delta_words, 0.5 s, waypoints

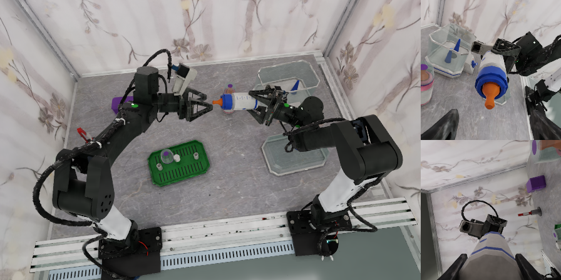R 112 649 483, -93 -10 36, -19 96 -21, 53. L -28 618 455, 96 22 16, 25 -48 -84, 76. Camera 872, -2 89 47, 100 2 0

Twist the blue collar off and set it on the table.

R right 0 close 12 L right 49 down 13 away 15 tipright 1 open 1
